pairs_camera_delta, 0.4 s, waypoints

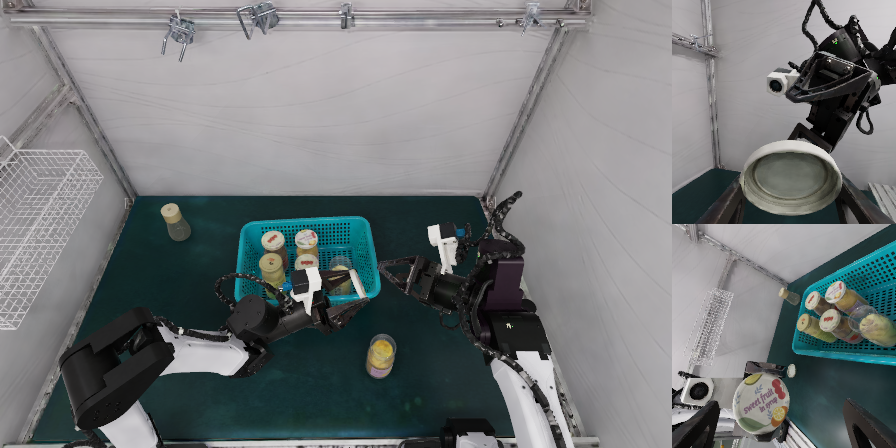R 104 89 682, -81 -21 55, 47 34 82, 87. L 37 115 689, 90 -42 -7, 29 74 -61, 58. Camera 895, 1 -65 -76

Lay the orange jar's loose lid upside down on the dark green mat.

R: position x=-7 y=+65 z=+41 rotation rx=+2.1 ry=+16.6 rz=-13.8 grip=+1 | L: position x=-74 y=+7 z=+20 rotation rx=-15.9 ry=-11.3 rz=-3.9 grip=-15
